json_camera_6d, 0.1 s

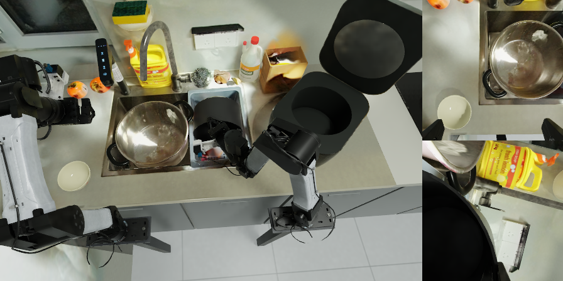R -3 -76 925, -49 -70 53, -29 -44 -85, 6. L -381 -72 688, -1 -2 100, 100 -7 1, 95. Camera 893, -2 -46 -89
{"right": {"position": [-0.003, -0.076, 0.925], "rotation": [-0.826, 0.563, -0.015, -0.286, -0.443, -0.850], "gripper": 0.006}, "left": {"position": [-0.381, -0.072, 0.688], "rotation": [-0.069, -0.997, -0.017, 0.998, -0.069, 0.012], "gripper": 0.095}}

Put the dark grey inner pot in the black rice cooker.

{"right": {"position": [0.000, -0.077, 0.926], "rotation": [-0.826, 0.563, -0.016, -0.286, -0.443, -0.850], "gripper": 0.000}, "left": {"position": [-0.381, -0.072, 0.688], "rotation": [-0.069, -0.997, -0.017, 0.998, -0.069, 0.011], "gripper": 0.095}}
